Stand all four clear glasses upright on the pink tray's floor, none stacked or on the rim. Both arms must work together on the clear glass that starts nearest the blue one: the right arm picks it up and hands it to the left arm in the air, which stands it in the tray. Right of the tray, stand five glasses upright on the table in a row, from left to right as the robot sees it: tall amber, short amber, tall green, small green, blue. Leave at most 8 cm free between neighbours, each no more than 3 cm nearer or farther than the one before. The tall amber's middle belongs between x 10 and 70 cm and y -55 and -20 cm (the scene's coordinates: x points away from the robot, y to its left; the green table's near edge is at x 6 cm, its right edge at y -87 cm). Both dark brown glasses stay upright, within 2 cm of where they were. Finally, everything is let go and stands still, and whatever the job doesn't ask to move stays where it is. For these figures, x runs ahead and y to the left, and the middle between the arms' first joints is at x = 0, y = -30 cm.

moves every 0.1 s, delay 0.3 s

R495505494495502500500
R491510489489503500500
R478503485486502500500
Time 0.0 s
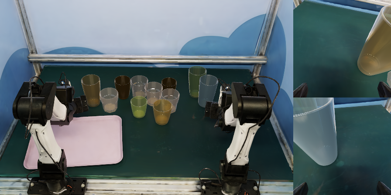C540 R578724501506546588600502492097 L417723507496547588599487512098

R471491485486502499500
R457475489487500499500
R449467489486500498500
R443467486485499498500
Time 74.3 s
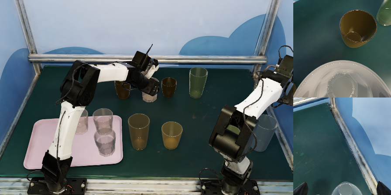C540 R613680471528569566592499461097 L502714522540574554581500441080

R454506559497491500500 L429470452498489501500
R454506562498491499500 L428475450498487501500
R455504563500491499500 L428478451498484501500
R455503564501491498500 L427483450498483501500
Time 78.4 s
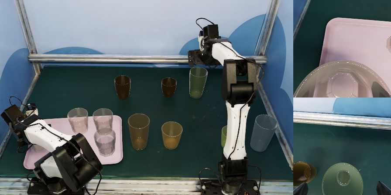C540 R558692540491572569599501511097 L393720454488575565598500518080

R501507498 L502495503503502500500
R501507498 L502496503503502500500
R501507498 L502496503503502501500
R501506498 L501496502
R500505499 L500497502
R500504499 L500498501
R500503499
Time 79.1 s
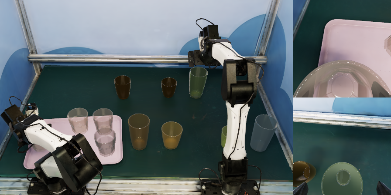C540 R558693540492573568599501511097 L394720454489574566599500517080

R500503499
R500503500
R500502500
R499507505501500500500 L498505502
R498512511504500501500 L497512503502500501500
R498529510503500500500 L499521502501500500500
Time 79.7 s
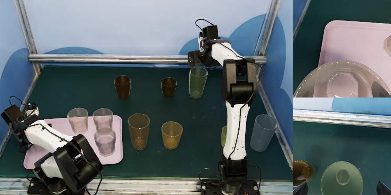C540 R558694540492573568599500511097 L394719454489574567599500516080

R498543509501500500500 L501525500499500499500
R498544507 L501521500
R499537507501500500500 L500516500499500499500
R499522507503500501494 L500511500499500499518
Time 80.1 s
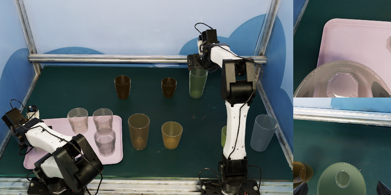C540 R558700541493573568599500511097 L394723455489573567599500516080

R499511508503500501494 L500507500499500499518
R499502507504500501489 L504507498498501498512
R499499506503500501489 L510510494496502496500
R500500502501500500489 L514505489495503494500
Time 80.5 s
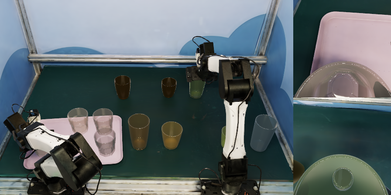C540 R558715540493576565599500511093 L394727455490573567599499516091

R500502500499500500489 L518499484494504493500
R501493501500500500489 L514484480496502494500
R501484502500500500494 L510469479498501497500
R501472497502500501494 L507462481499500498500
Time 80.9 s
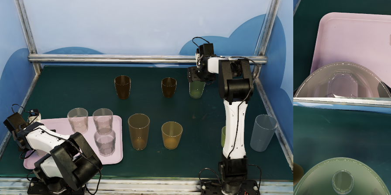C540 R558715541493574566599500511081 L394728454491574567599499515097

R501460493504500501494 L510463484498502497500
R500455476505500501504 L513472487497503495500
R499450459506500501500 L513479490497502495500
R497453439506500501500 L513489492497502494500
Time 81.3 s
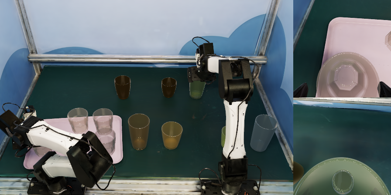C540 R558715540493576565599500511081 L393717449487572568598501518097

R495459428505500501500 L511493493497501494500
R496470423503500501500 L509496495498501494500
R497478421 L508499496498501495500
R499484421501501500500 L508501497498501495500
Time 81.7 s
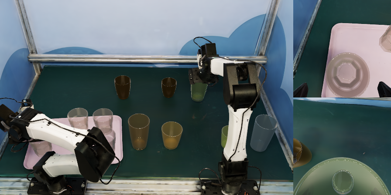C540 R557708526493576565599500511081 L393708447486572568599503517097

R500488420500502500500 L508501497498500495500
R501489421 L507501498498500495500
R502492421501503500500 L507501498499500495500
R501494427502502500500 L506501498499500495500
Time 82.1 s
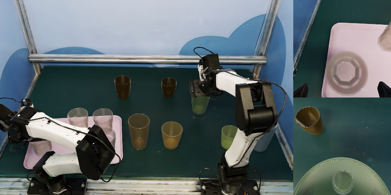C540 R554704498492576564599500513081 L393708446487573568599502516097

R500496434502501501500 L506501498499500495500
R500500451502501501500 L507501498498500495500
R500504463502501501500 L507501498498500495500
R502510479 L507501498498500496500
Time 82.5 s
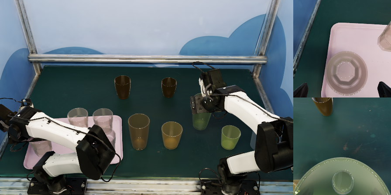C540 R551702473490574566599500516081 L393707446487572568599502517097

R504515489 L507501498498500496500
R506513497501504500500 L507501498498500496500
R505508500502503500500 L506501498498500496500
R502498504504502501500 L506501498498500496500
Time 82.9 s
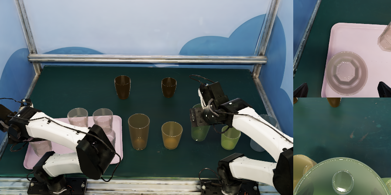C540 R549704461487573567598500519081 L393707446487572568599502517097

R500492506505502502500 L506501498498500496500
R500488507506502502500 L506501498498500496500
R500488506506502502500 L506501498498500496500
R500489506505501502500 L506501498498500496500
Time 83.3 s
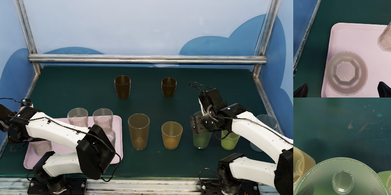C540 R551710459489576564598499518081 L393707446487572568599502517097

R499489506505501502500 L504501498498500497500
R499489506505501502500 L503502498
R499489506505501502500 L502502499
R499489506505501502500 L501501499
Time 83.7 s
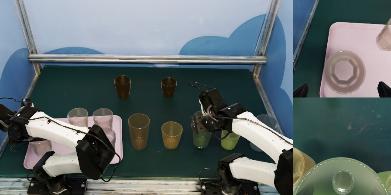C540 R551710459490576564599499517081 L394707446489573567599501516097

R499489506505501502500
R499489506505501502500 L500501498
R499490505505501502500 L500501498
R500492504504501502500
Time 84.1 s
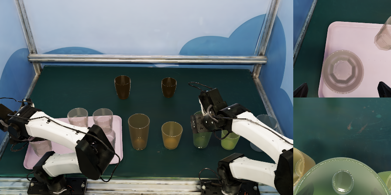C540 R551710459490576564599499517081 L395707446490573567599500516097

R500494503
R500496502
R500497501
R500497502
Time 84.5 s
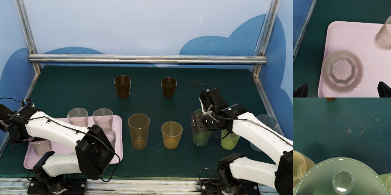C540 R551708460489573567599500517081 L395707446490574567599499516097

R500497501
R500497501
R500497501
R500497501
R500497501
R500497501
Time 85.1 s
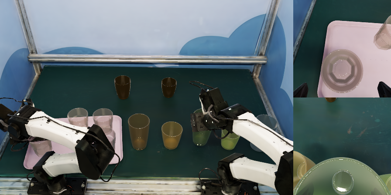C540 R551708460489573567599500517081 L395708446490574567599499516097

R500497501
R500498501
R499503502
R499508504502500501500
R499514503
R500519500500500500500
R501517499
R501513500499500500500
